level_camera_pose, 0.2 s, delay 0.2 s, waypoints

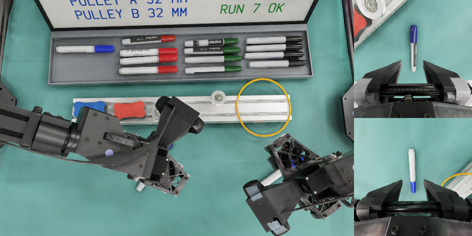R 218 607 2, -1 100 0, -55 0 84, 45. L -56 618 24, -2 100 2, 83 3 -56, 45. Camera 681, -1 98 20, 100 1 0
R555652251499600500445500584045 L486654256498600502583503444045

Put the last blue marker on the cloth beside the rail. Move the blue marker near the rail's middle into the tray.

R556655251502600501445500584046 L486654256499600501583502444046
